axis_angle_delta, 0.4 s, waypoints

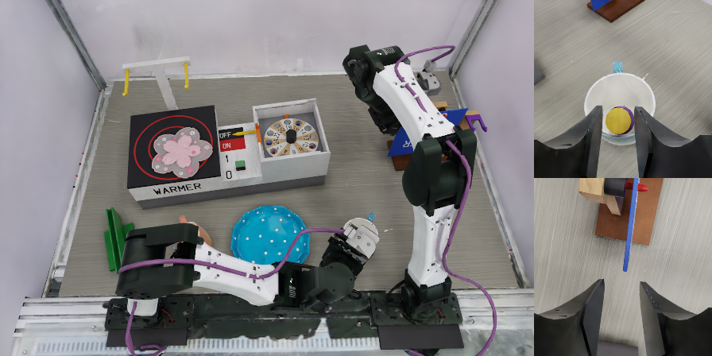R 405 -287 175, 19 -64 -74, -97 -26 -3, 31. L 118 -167 145, 77 -62 -17, -64 -77 -8, 29. Camera -193 7 938, 51 2 -86, -1 -100 -3

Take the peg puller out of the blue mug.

right position: 0.0 0.0 0.0; rotation: 0.26 -0.87 -0.42 0.1; gripper: 3.2
left position: 0.1 -0.1 0.5; rotation: 0.94 -0.14 0.30 0.4; gripper: 0.0
